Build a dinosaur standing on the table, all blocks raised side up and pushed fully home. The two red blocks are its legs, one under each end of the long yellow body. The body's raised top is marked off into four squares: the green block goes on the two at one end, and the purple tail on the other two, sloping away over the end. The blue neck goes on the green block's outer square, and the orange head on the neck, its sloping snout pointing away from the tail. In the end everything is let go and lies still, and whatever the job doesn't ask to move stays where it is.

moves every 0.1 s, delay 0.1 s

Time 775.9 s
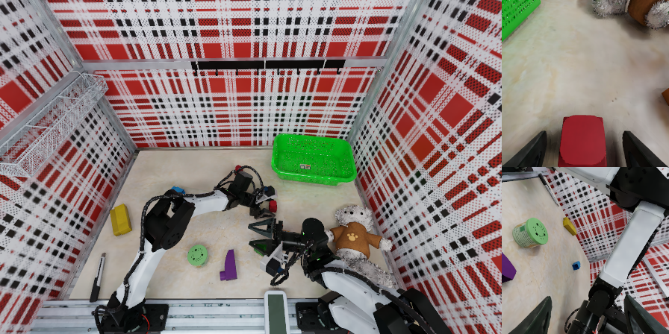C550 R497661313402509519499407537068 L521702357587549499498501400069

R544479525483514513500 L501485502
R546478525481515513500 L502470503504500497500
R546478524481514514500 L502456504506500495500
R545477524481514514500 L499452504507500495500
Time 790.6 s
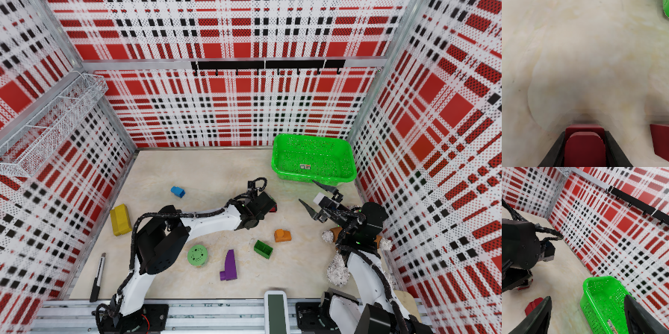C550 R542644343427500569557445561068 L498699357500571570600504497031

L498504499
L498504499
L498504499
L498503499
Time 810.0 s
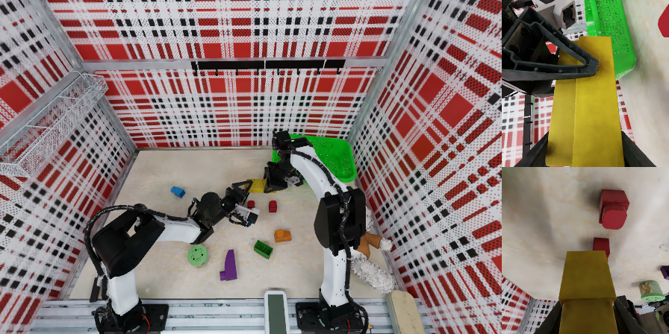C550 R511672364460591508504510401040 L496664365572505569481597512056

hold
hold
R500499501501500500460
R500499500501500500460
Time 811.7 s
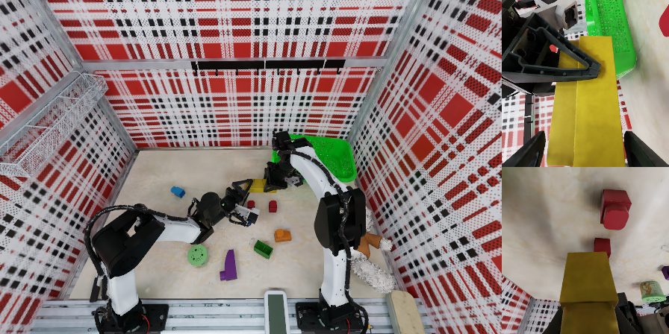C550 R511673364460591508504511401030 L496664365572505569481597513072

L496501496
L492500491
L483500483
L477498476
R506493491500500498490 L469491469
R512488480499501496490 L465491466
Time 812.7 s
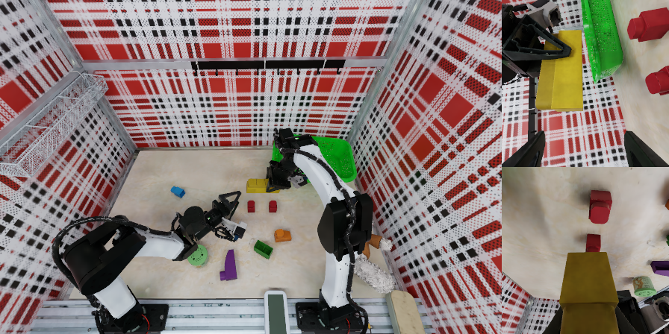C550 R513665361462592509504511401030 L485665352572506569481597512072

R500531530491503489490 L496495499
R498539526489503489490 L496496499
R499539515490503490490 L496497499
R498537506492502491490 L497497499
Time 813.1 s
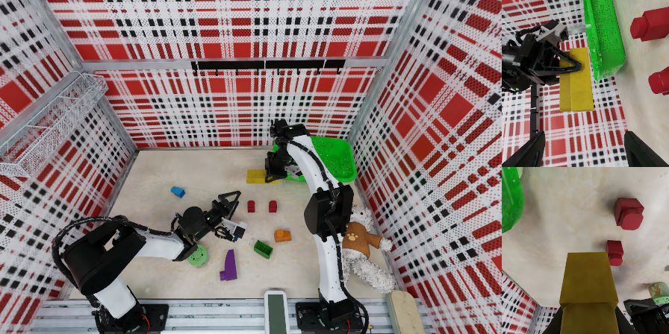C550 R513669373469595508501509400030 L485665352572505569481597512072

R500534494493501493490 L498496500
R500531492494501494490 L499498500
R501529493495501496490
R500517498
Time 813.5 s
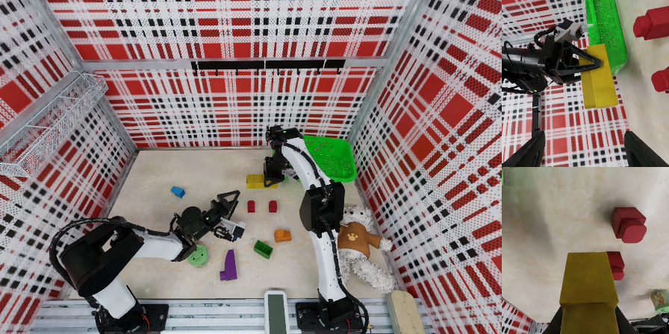C550 R513678372473596501500501400030 L485663352572504569482597513072

R499508501
R499502502503500498490
R499498501503500498490
R499498501503500498490
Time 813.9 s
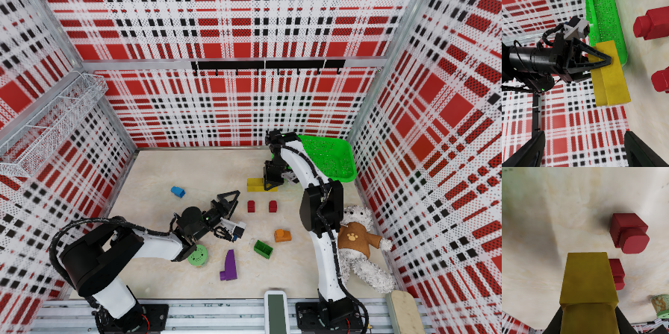C550 R513681372474597500500500400030 L485663352572504569482597513072

hold
hold
hold
hold
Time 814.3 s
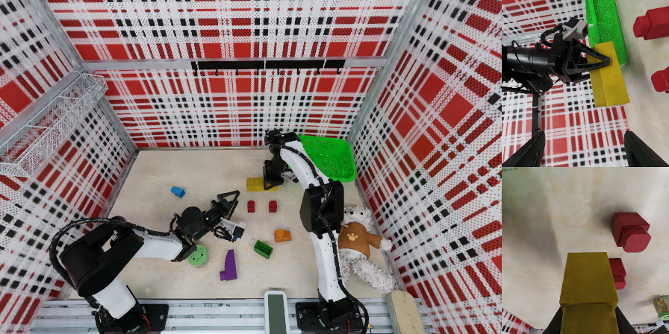C550 R513681372475597501500501400030 L485664352572504569482597513072

hold
hold
hold
hold
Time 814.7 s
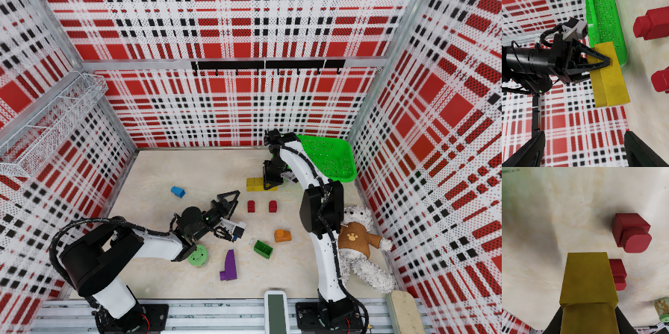C550 R513681372476597502500502400030 L485664352572504569482598513072

hold
R500497491
R500494483
R499491472500501499490
R497487468
R497497473502502499490
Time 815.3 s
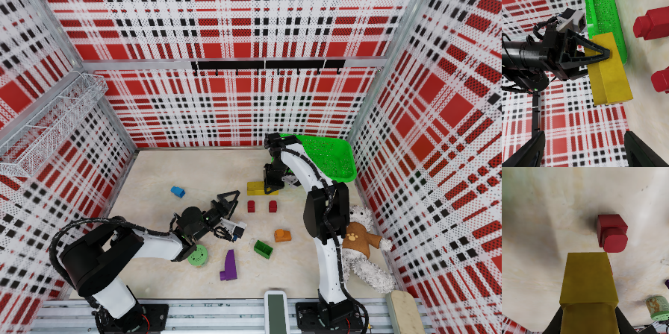C550 R513680365477597500500500400030 L485664352572504569482598513072

R497509481502503499490
R499521494501503499490
R499527502
R498521507
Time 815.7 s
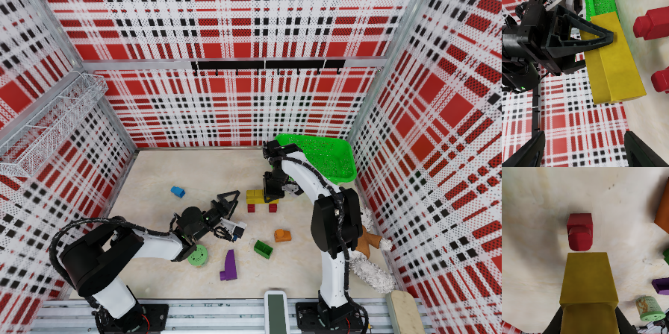C550 R513681356478598501498501400030 L485664352572504569482598513072

R498516507
R498511506
R499509504
R500507503
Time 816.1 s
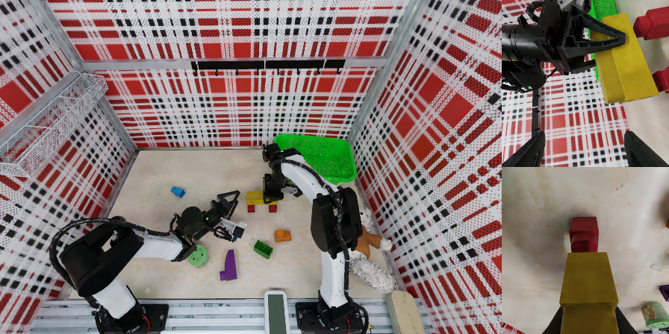C550 R513684357477597503497503400030 L485664352572504569482598513072

R500507501
R500507501
R500507500
R501507500
R500507500
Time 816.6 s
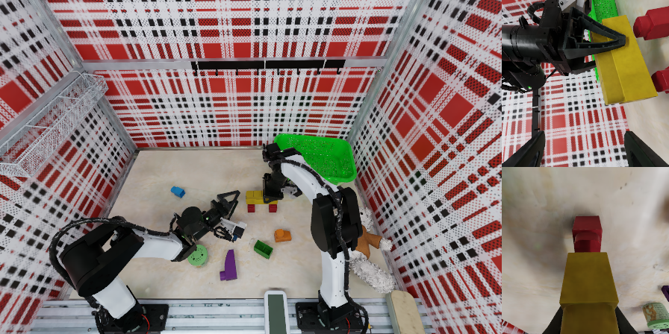C550 R512684358477597504497503400030 L485664352572504569482598513072

R500506500
R500503500
hold
hold
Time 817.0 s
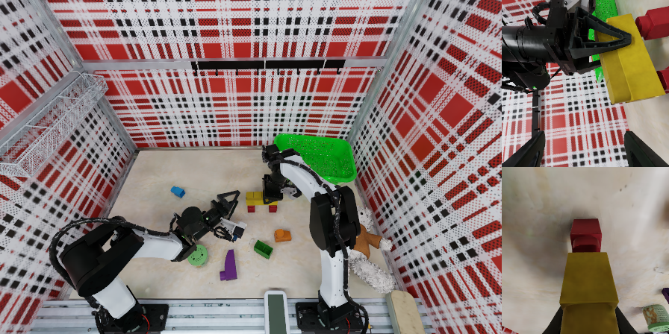C550 R513686358478598502497502400030 L485664352572504569482598513072

hold
R501501500
R501503500500499499490
R501504500
R502505500
R501505500
R501505499
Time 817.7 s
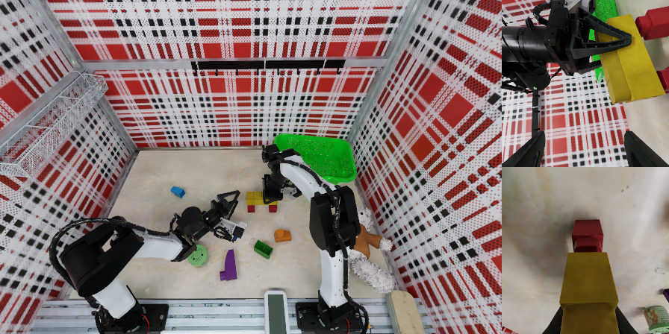C550 R513686358478598503497502400030 L485664352572504569482598513072

R501504498
R501503498
R501503499
R501502499
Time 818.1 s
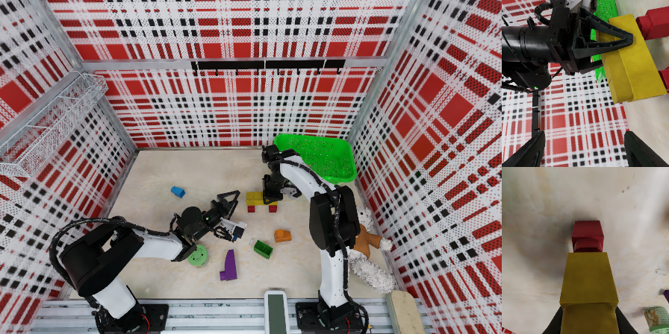C550 R513687358479598503497502400030 L485664352572504569482598513072

R501502499
R501502499
hold
hold
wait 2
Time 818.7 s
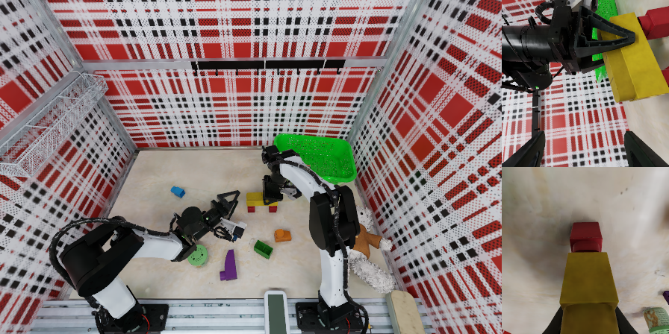C550 R513687358479598502498502400030 L485664352572504569482598513072

hold
R500501500
R500502500
R500504500
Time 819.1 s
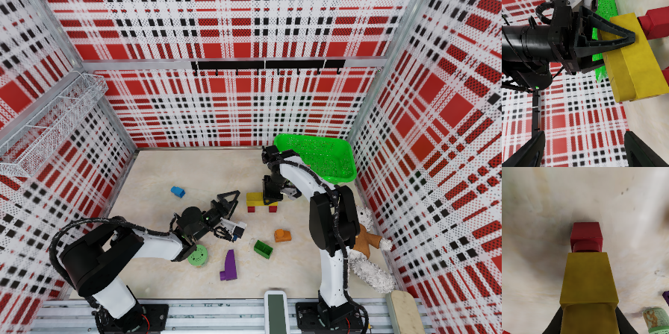C550 R513687358479598502498502400030 L485664352572504569482598513072

R500504500
R500504501
R500505501
R500506501
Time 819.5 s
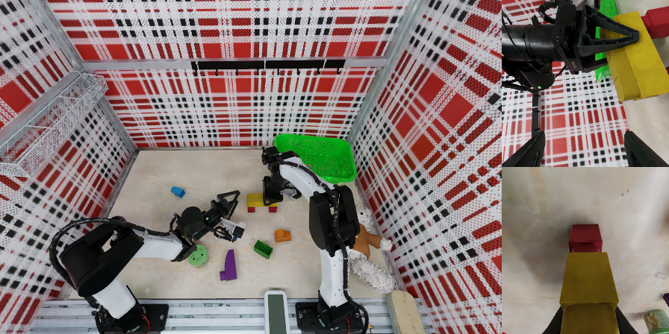C550 R513689358479598502498501400030 L485664352572504569482598513072

R500508501
R500507501
R500507501
R501508500
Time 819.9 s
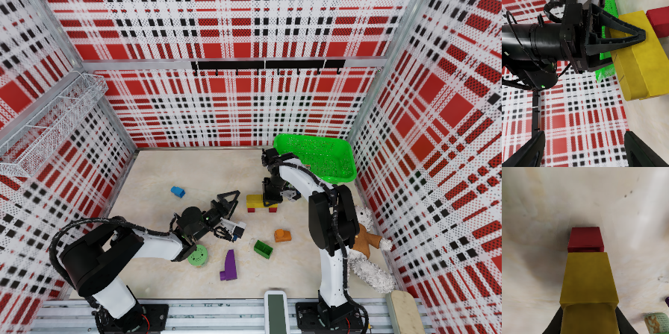C550 R513691358479598502498501400030 L485664352572504569482598513072

R502508500
R502508500
R501507500
R501507500
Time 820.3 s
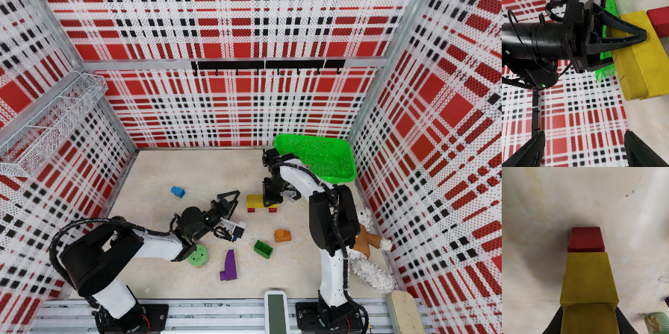C550 R513691358477597502499502400030 L485664352572504569482598513072

R501507500
R501507500
R501507500
R501507500
R501507500
R501507500
R501507500
R501507500
R501507500
R501507500
R501499501501500500490 L488498507
R500491502503500501490 L476497513
R500491501503500501540 L459495522
R500491501503500500540 L450491524
R500491501503500500535 L450486522501505499500
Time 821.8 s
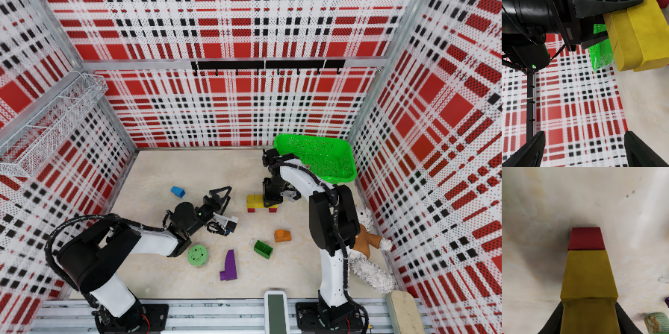C550 R513691358478597502499502400051 L474665359569506573481598511072

R500489502 L455484519501507499500
R499486502503500501500 L468487512501508500500
R499482502504500502500 L478487508501509500500
R499476502504500502500 L491485504502508499500
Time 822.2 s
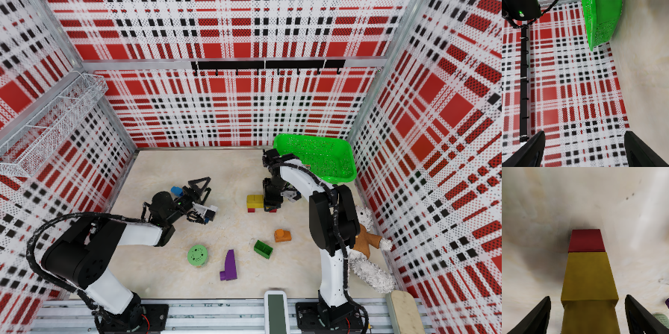C550 R513691358478598502499502400070 L455664368567506574481598509072

R500470502505500502500 L498484502503507499500
R501464501505500502500 L504486499503506500500
R502460502505500502500 L505488499502505500500
R504455501504500502500 L504488500502503500500
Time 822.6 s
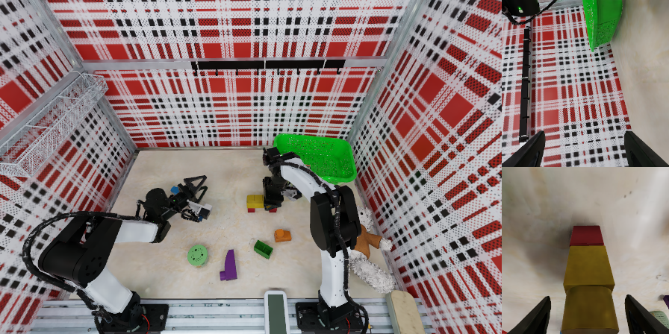C550 R513688358478597503499503400070 L453663368570506571482598510072

R505453499503500501500 L503487501503502500500
R506450494503499500500 L502487501503502500500
R507448490503498499500 L502486501503502500500
R502453476507491495512 L502487501503502500500
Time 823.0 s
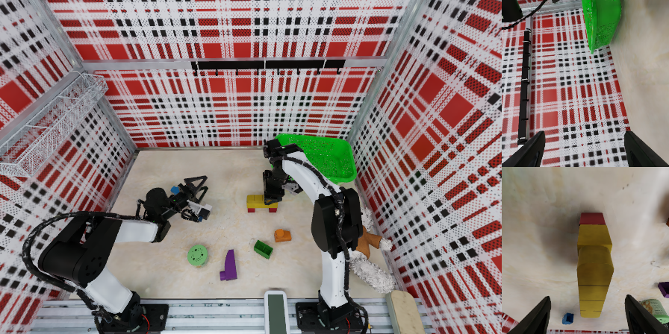C550 R513678359477597505500506400070 L454663368571506570482598509072

R496459465511485492512 L501491500
R488472448515476487507 L501497500
R481484438518470484500
R480494441521469483500
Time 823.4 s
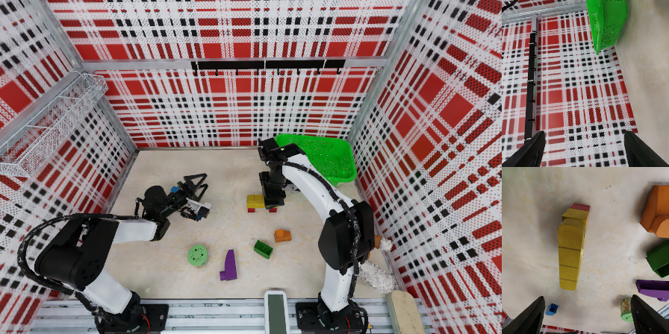C550 R511669347484598511518514403082 L454660369572504569483598512072

R481497451523470484500
R482498461524473485500
R482498466524475486500
R483499467524476487500
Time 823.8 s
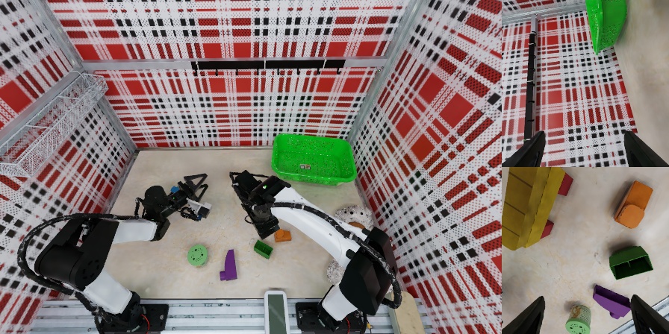C550 R504671327494597521551521416082 L454660368572505569482598512072

R483499468523477488500
R484499469523478489500
R483499469523478490500
R483500469522478490500
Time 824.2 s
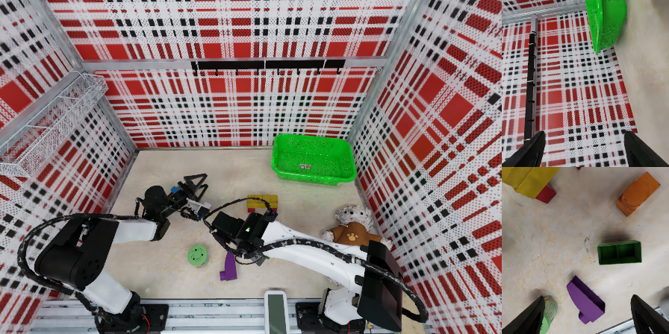C550 R497675310499592540579525444082 L454660368572505569482598512072

R482501468522479490500
R482501469522479491500
R482506469521480490500
R482511470520481489500
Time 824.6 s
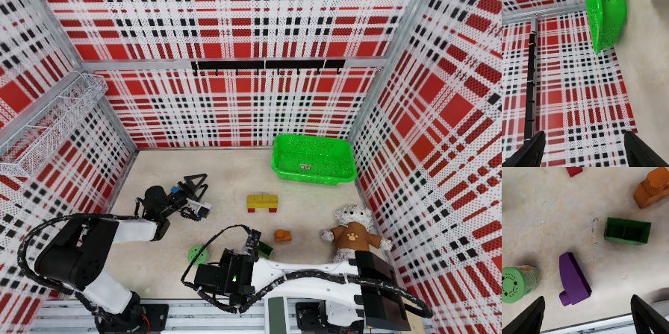C550 R490677295496583555594522474082 L454660368572505569482598512072

R482512471520481490500
R481513472520481491500
R481515473519481491500
R483518488518482492500
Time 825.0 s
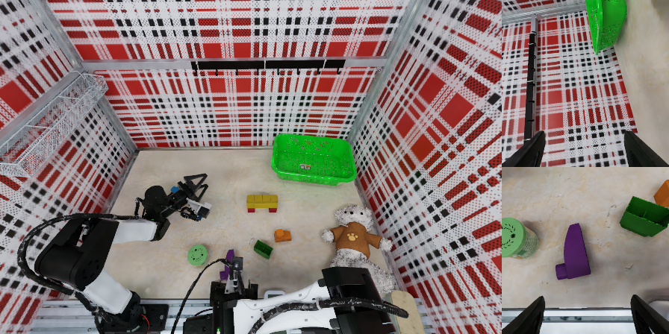C550 R484684283491574566599510501082 L454660368572505569482598512072

R485519502516484493500
R489516516512489497500
R488512521509493499500
R489507520506497501500
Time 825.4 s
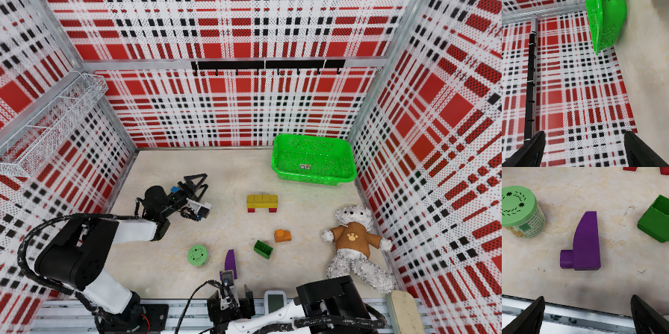C550 R482692281486567573598500518082 L454660368572505569482598512072

R490504517505498502500
R493501510504498502500
R495499507503499501500
R496497506503500501500
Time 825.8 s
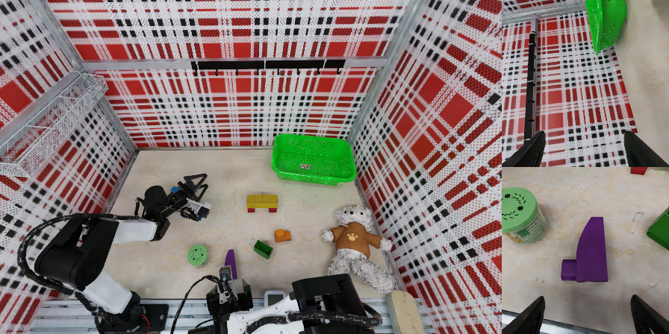C550 R480694285484566573598500521082 L454660368572505569482598512072

R497496506503501501500
R498496505503501501500
R498496505503501501500
R498496504503501501500
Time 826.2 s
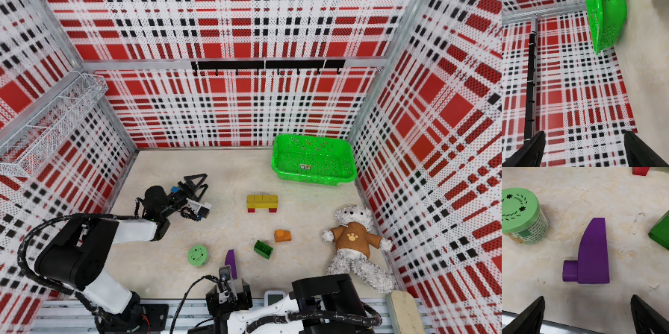C550 R480694285484566574598500521082 L454660368572504569482598512072

R498497503
R498498502
R498498501
R498498500
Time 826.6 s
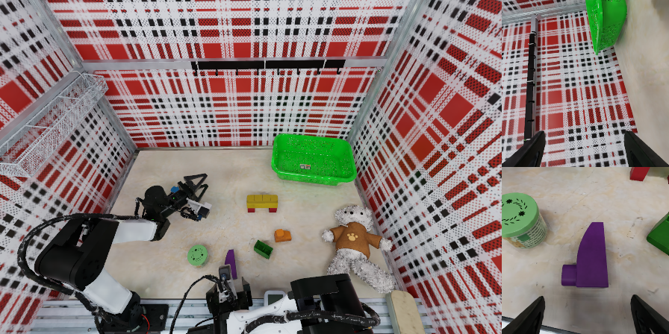C550 R480694286484564575598500521082 L454660368572504569482598512072

R498498499
R499499499
hold
hold
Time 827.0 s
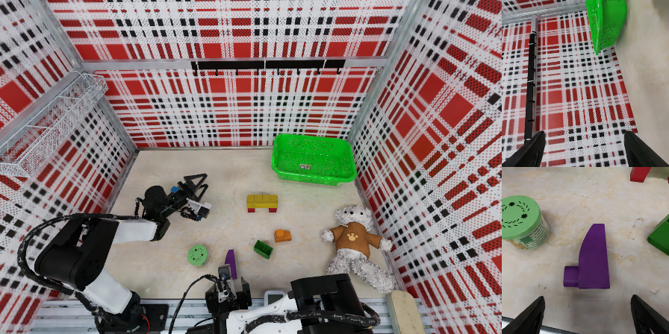C550 R479693286484564576598500521082 L454660368572504569482598512072

hold
R498508506
R497514511
R497518514
R499517511
R500515509
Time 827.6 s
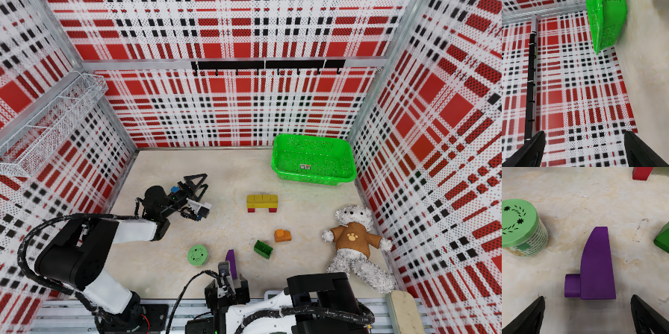C550 R478696289484563576598502519082 L454660368572504569482598512072

R499513508
R501513508
R502513508
R502512506
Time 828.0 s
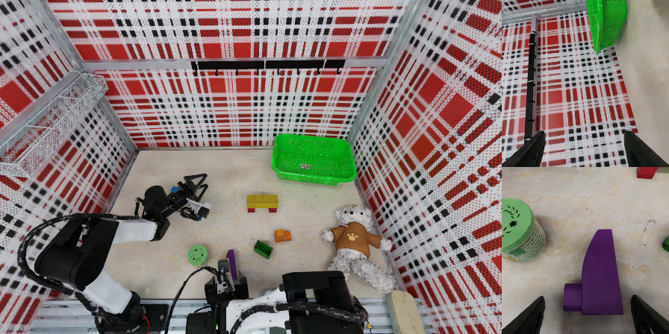C550 R477698292484563576598503519082 L454660368572504569482598512072

R503511506
R503511506
R503511504
R503510502499499498484
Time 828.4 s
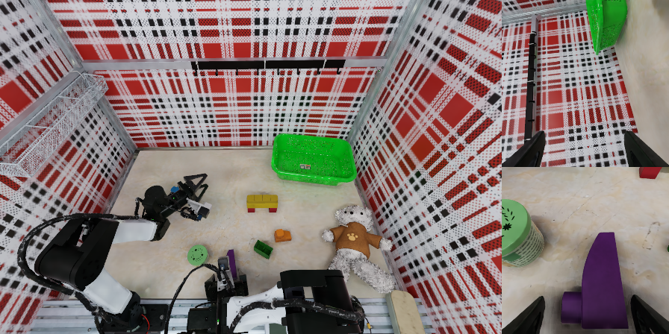C550 R476700294483563576598503519082 L454660368572504569482598512072

R504508500499499498484
R505507500499499498490
R505507500499499497500
R505507500499499497500
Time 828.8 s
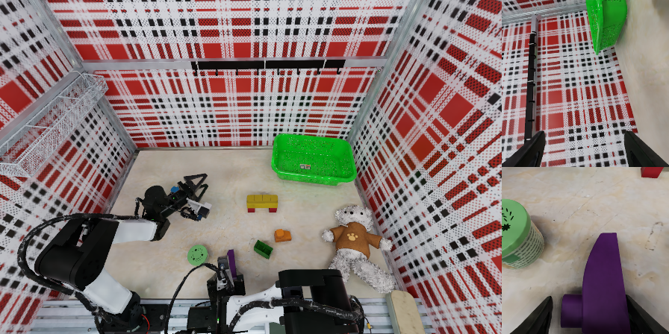C550 R476700295483563576598503519066 L454660368572504569482598512072

R504506500
R503504499499499498460
R502503499499500499460
R501502499499500500460
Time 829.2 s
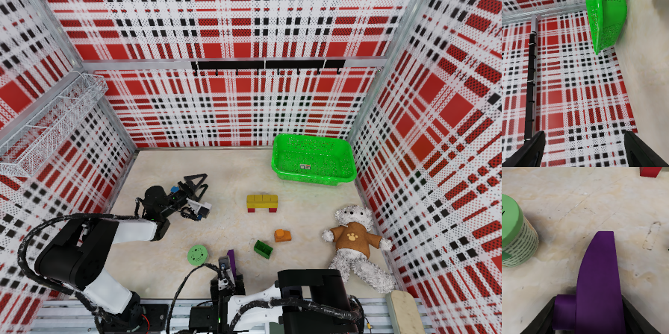C550 R477701295484563576598501520055 L454660368572504569482598512072

R501502499499500500460
R500502499499500500460
R500502499
R500502499
R500502499
R501502499
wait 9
R499487499499500503490 L500500493497502499500
R497472499498500505490 L501500485493505498500
R497462499497499506490 L502500475488508496484
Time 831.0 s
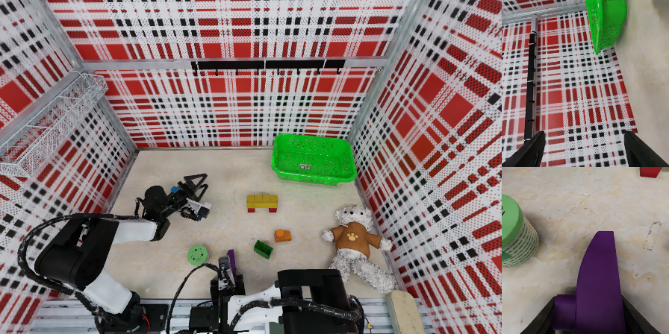C550 R477701295484563576598501520055 L454660368573505569483598512072

R497454501497498506490 L502500465484511495484
R497452504494494508490 L503502457480513494490
R498454506491490508490 L503508453476515494500
R501456509488486510490 L504512451474516494500
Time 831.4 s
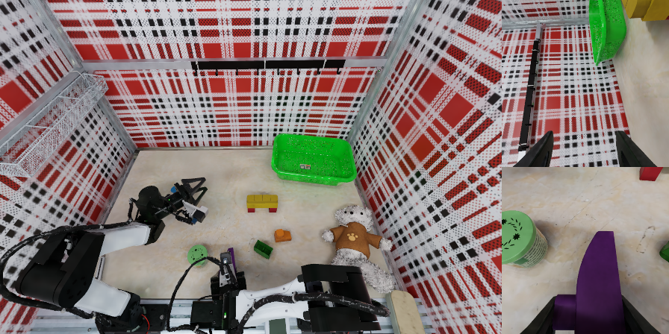C550 R477693295479568570597508522055 L455657361578507562488599503057

R504460510487483510490 L504514449472517495500
R504464510486481510490 L505515448471518495500
R501465509485480511490 L505515447471518494500
R500466508484479511490 L505516446471518494500
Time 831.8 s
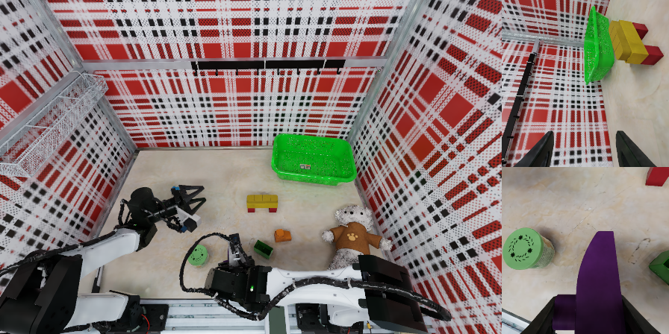C550 R482683299466576555593521530055 L456657350587513548493599486056

R501466508484478512490 L505516445470518494500
R502466506484477512490 L505513445471518494500
R502463505485476513490 L505512444471518494500
R499459504486476514490 L506512444470518494500
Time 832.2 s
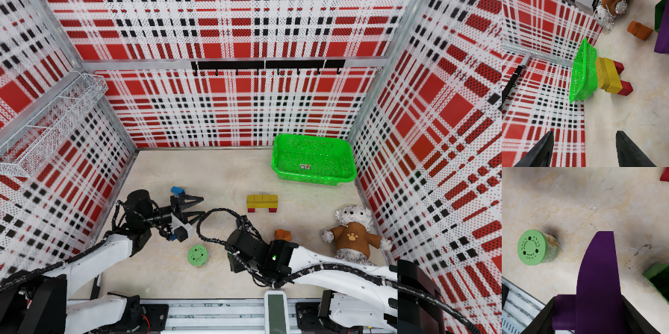C550 R486678304453582534587535535055 L458658338594516531495594466056

R498455505486476516490 L506512444470517494500
R498456504488477516490 L508511445470517494500
R499460503489478515490 L511510444471518494500
R496470499490479512490 L517510454474517494500
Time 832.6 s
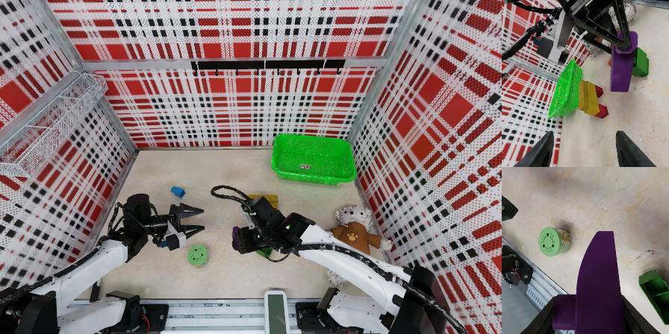C550 R489670309441580512577551540055 L460660325598516515494585447056

R494476497492481511490 L522509464476515494500
R489483495496486509490 L523508476482511496500
R486487494499490508490 L521506484488507497500
R487486496502493506490 L517504489493504498500
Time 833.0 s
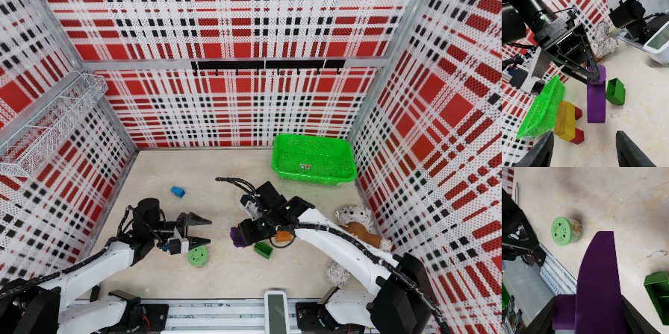C550 R489668309436576495568560542055 L467663317599513499490574433056

R490485500504495506490 L514504492496501499500
R491484501505496505490 L508505495497500500500
R492483502505497505490 L503505495497499501500
R492484502505497505490 L500506495497499501500
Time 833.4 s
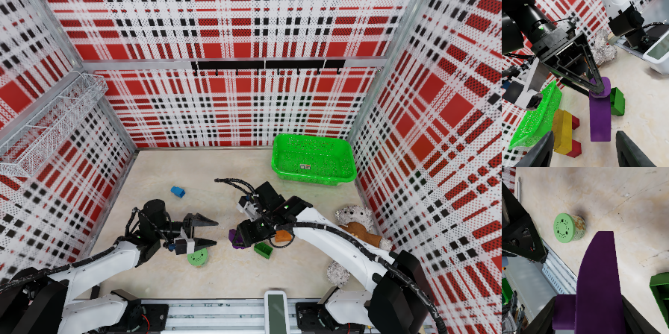C550 R488669308435576492566562542055 L472662316599511497489573432056

R492484502505497505490 L499507494496500501500
R492484502505498505490 L500507493497501501500
R493486502504498504490 L499507492497501501500
R496490502503499503490 L500506493497501501500
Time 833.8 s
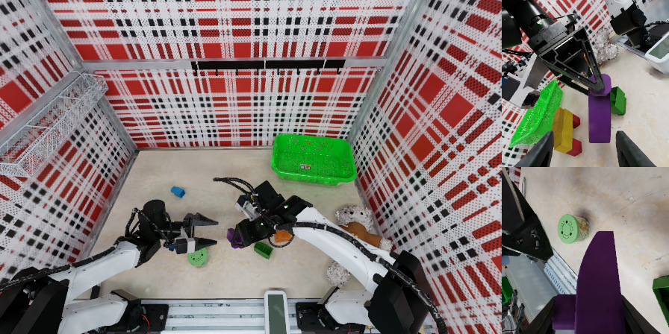C550 R487667308434574492564562544055 L472663316599511497490572431056

R499493501 L500504495
R500496501 L500501497
R501498500
hold
